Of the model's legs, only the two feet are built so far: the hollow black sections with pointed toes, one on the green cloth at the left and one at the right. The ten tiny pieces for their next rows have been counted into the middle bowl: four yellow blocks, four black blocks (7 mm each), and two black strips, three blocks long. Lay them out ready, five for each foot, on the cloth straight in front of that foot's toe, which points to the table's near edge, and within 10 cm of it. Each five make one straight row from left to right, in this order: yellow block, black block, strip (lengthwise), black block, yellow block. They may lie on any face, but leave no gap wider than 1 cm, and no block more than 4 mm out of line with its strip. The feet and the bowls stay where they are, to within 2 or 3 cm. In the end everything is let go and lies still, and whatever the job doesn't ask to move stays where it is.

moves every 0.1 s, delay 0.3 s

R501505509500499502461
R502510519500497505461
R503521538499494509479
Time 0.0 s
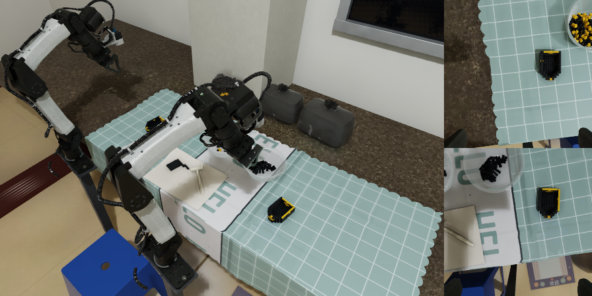C543 R515653407532589532570501428094 L391654533534589531570498429094

R502528555499492511500
R499532570500490509500
R496531577501489506500
R493529581502488502500
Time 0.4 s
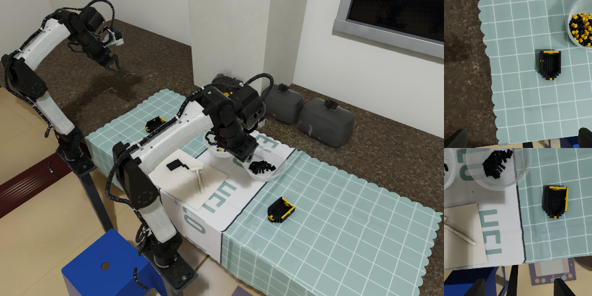C543 R515659413524592530573503431055 L391654533534589531570498429094

R492530582503488500500
R491530582504489496500
R490531581504489494500
R489530581504489493500
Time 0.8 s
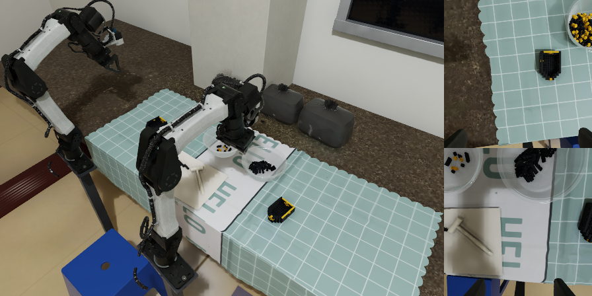C543 R512673436511595528582507444055 L391654533534589531570498429094

R489531581504490492500
R490529574504492492500
R490527567503494493500
R493519554503496495500
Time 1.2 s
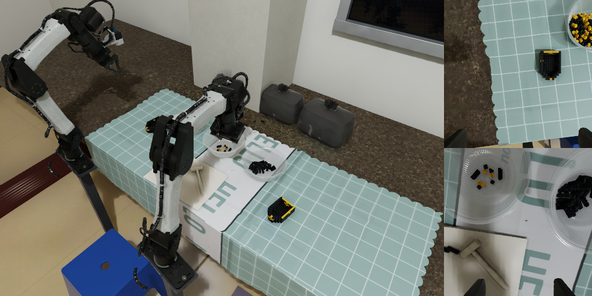C543 R506687461508596529590505458055 L391654533534589531570498429094

R495514545502498496500
R497509532501500497500
R498506525
R498503514
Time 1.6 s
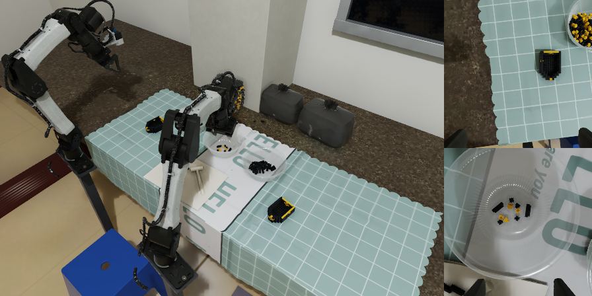C543 R501698480509595530594502467055 L391654533534589531570498429094

R499501508
R500499504
R500499504
R500499504
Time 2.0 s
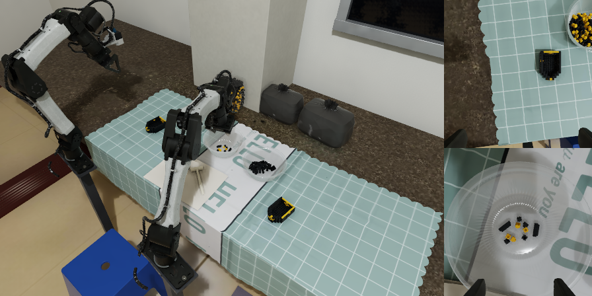C543 R501701487510595531595500467055 L391654533534589531570498429094

R500499504
R500499504
R500499504
R500500504
R500500504
R500500504
R500500504
R500500504
R499500502
R498501500
R498501498
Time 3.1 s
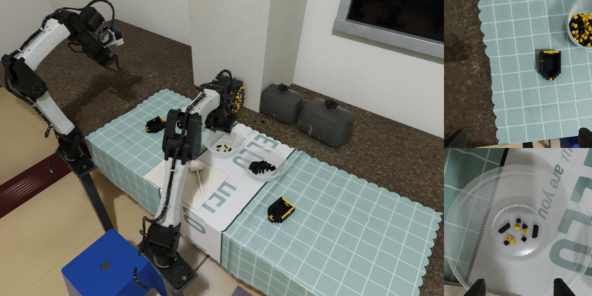C543 R501701488511594531594500467055 L391654533534589531570498429094

R499501498
R499501498
R499501498
R499501498
R499501498
R499501498
R499501498
R499501498
R498501498
R499501498
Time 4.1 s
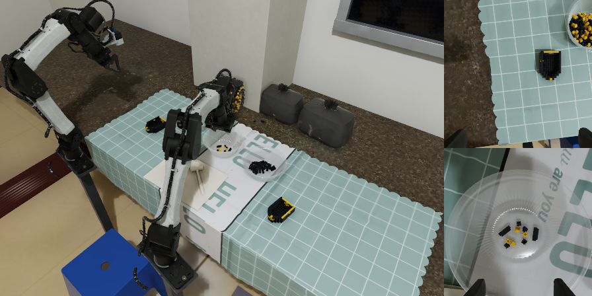C543 R501700488512594532594500466055 L391654533534589531570498429094

hold
hold
hold
R500504501499495499467
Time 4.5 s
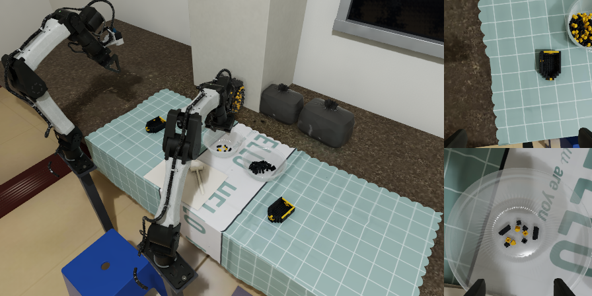C543 R501701488512594531594500466055 L391654533534589531570498429094

R502507504498492498467
R503512506496482495482
R504515508495474493500
R504516506494465491500
R504516506493459490500
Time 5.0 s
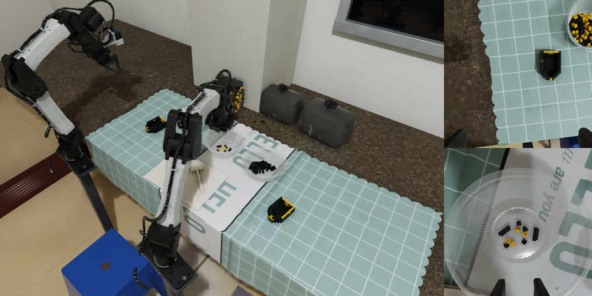C543 R501702489512595531595499469023 L391654533534589531570498429094

R505516504493455491500
R505516504493452491500
R503517500492451493500
R502518498492451494500
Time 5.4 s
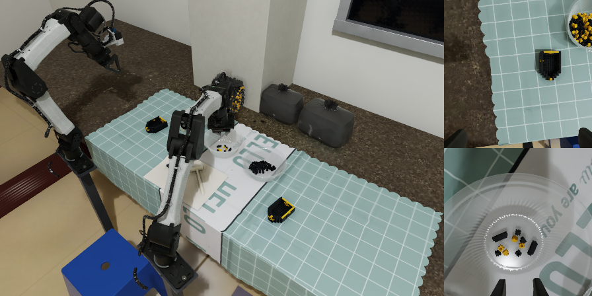C543 R502707492511595528599489498022 L391654533534589531570498429094

R501517495492454497500
R501517493493457499500
R499516493493463501500
R497516492494467503500
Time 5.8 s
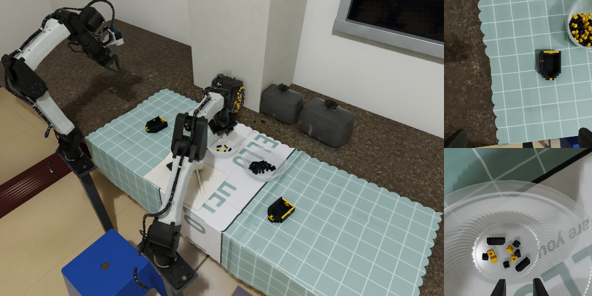C543 R503712495508596525589482542022 L391654533534589531570498429094

R496515492495473504500
R494514490496477506500
R496510491497484506500
R498505493498490505500
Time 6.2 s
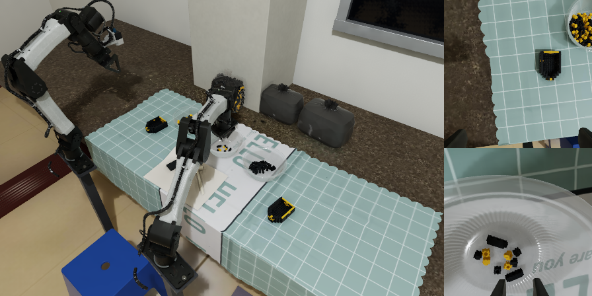C543 R502717496503598522569482570022 L391654533534589531570498429094

R500502494499494505500
R500502493499496505500
R500503493499497505500
R500503493499498505500
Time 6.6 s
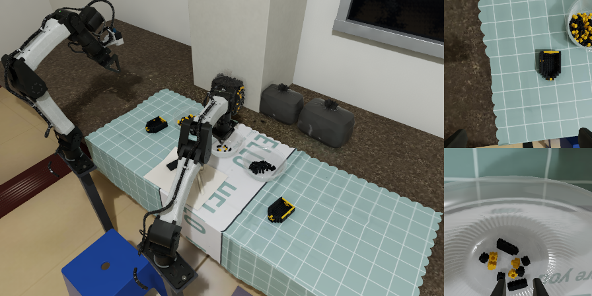C543 R501719495499598519559485579022 L391654533534589531570498429094

R500503493499498505500
R501503493499498505500
R501503493499499505500
R501503493498499504500
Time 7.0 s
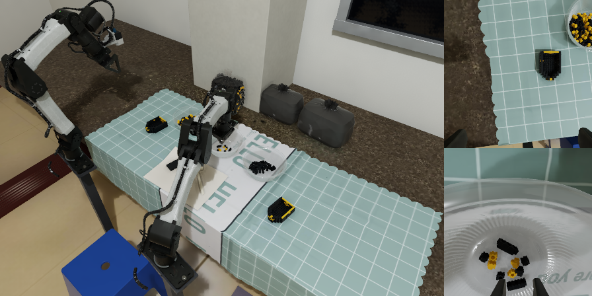C543 R501719495499598519558485580022 L391654533534589531570498429094

R501503493498499504500
R501503493499499504500
R501504493499499504500
R500504493498499504500
R501503493499499504500
R501503494499499504500
R501503494499499504500
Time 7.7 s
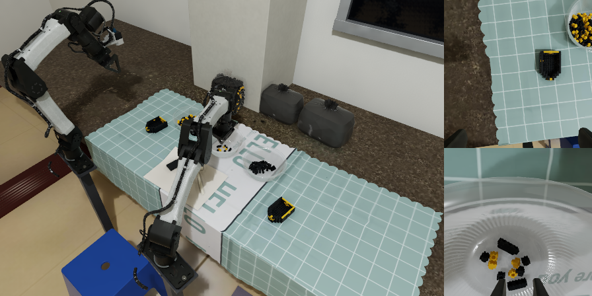C543 R501719495498598519558485580022 L391654533534589531570498429094

R501503494499499504500
R501503494499499504500
R501503494499499504500
R500503494499498504500
R499503494499499503500
R498503495498499502500
R496502496
R497499499
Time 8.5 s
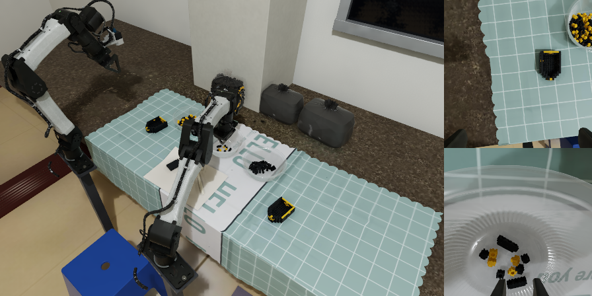C543 R502719495497598519558486580022 L391654533534589531570498429094

R498499499
R498499499
R498499500
R498499500
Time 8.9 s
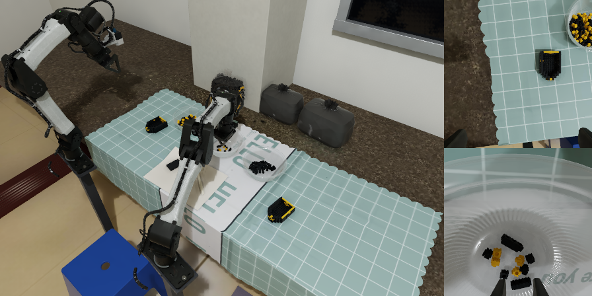C543 R502720494496598518558488581022 L391654533534589531570498429094

R496500498499498502500
R494502496499497503500
R492503495498497504500
R491504494497497504500
R490506492496497505500
R489507491496496505500
R490507492496496505500
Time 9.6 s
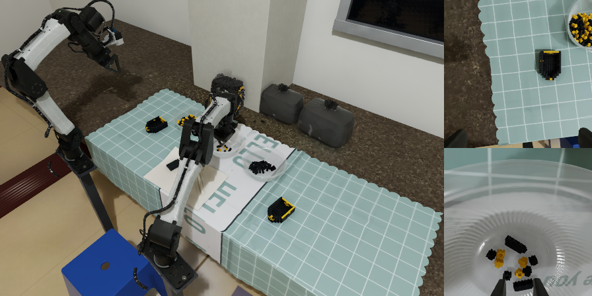C543 R501720493494598517557489582022 L391654533534589531570498429094

R491509493496497504500
R493512493495498504500
R494512494496499503500
R496511495496499502500
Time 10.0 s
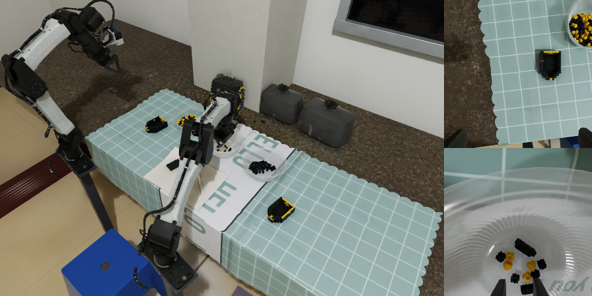C543 R499721492490598515555492583022 L391654533534589531570498429094

R497509496497500501500
R497510496497500501500
R498511496497500501500
R497513496496500501500
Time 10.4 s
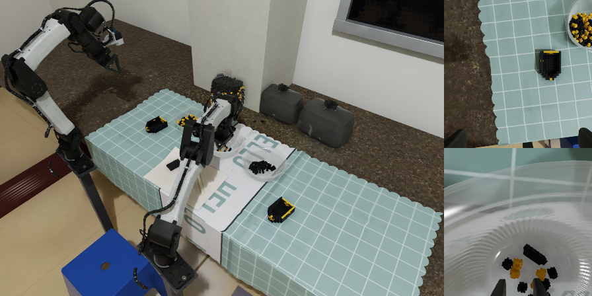C543 R498723491489599512555496584022 L391654533534589531570498429094

R497515495496500502500
R497516495496500502500
R497512496497500501500
R497510496497500501500
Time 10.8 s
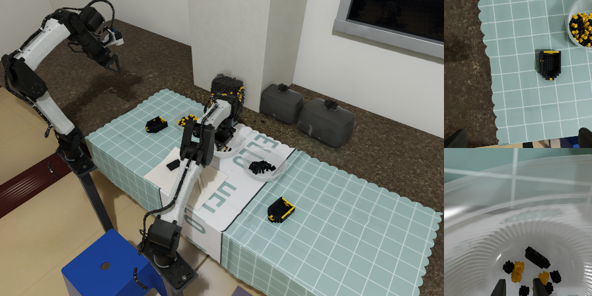C543 R498725490488599511555497584022 L391654533534589531570498429094

R497512495496500501500
R497515495496500501500
R497517495496500502500
R500500500500500500500
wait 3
R502498499499500498500
R505496498499501497500
R505496497499501497500
R504497497499500497500
R504497497
R504497497
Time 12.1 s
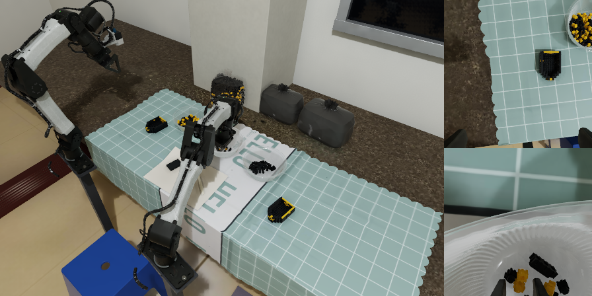C543 R498727490488599510555499584022 L391654533534589531570498429094

R503497497
R503497498
R503497498
R503497498
R503497498
R503497498
R503497498
R503497498
R503497498
R503497498
R503497498
R503497498
R503497498
R502497498
R502497498
R502497498
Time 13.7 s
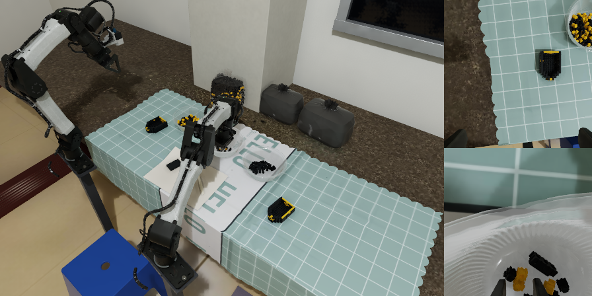C543 R499727490489599509555498584022 L391654533534589531570498429094

R502497498
R502497498
R501497498
R501497498
R501497498
R501497498499500499478
R501497498500500499478
R502497500500500499493
R501497500500500499494
R501496500501500499494
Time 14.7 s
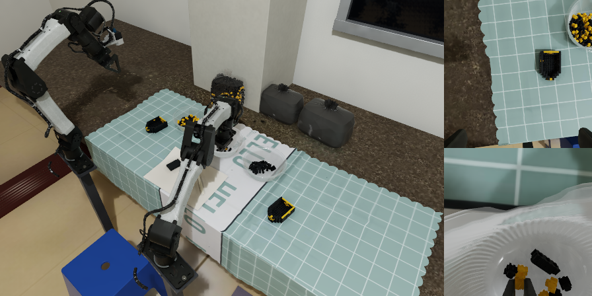C543 R499727489489599508555499584007 L391654533534589531570498429094

R501496500501500499494
R501497500
R501497500
R501497500
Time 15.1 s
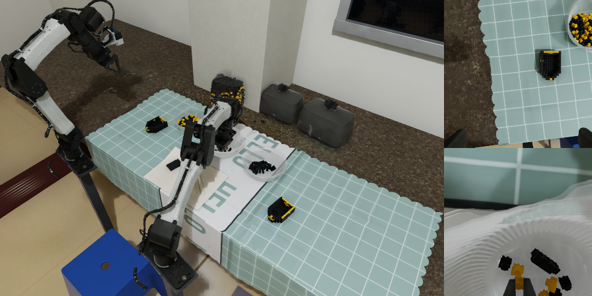C543 R499727489490599508555499584007 L391654533534589531570498429094

R501497500
R501497500
R501497500
R501497500
R501497500
R501497500
R501497500
R501497501
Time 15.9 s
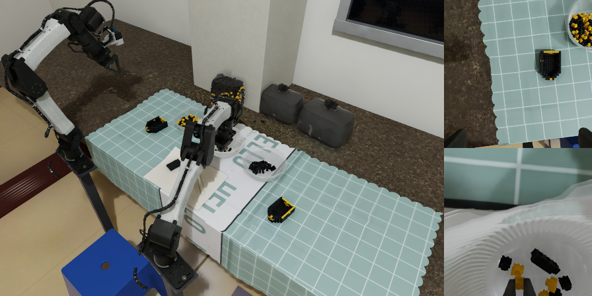C543 R499727489490599508555499584007 L391654533534589531570498429094

R500497501
R500497501
R500497501
R500497501
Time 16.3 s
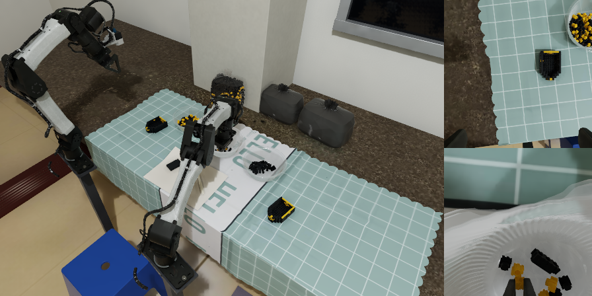C543 R499727489490599509555498584007 L391654533534589531570498429094

R500497501
R500497501
R500497501
R500497501
R500497501
R500497501
R500497501
R500497501
R500497501
R500497501
R501487502502500499506
R502476505504500498500
R502454508510501497500
R502434510515501497500
R498422505517501498500
R494421502517502500500
R476443499513502505500
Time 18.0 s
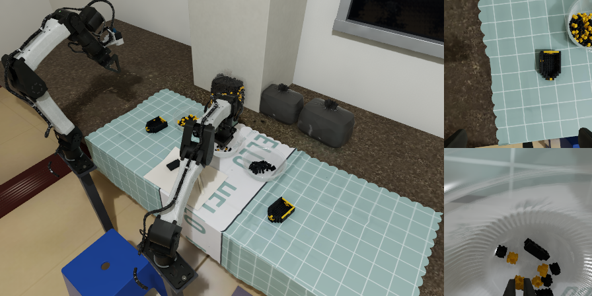C543 R500722490493599512555494583007 L391654533534589531570498429094

R461464499510502509500
R435488502506503514500
R416498511507503517500
R401502518508504519500
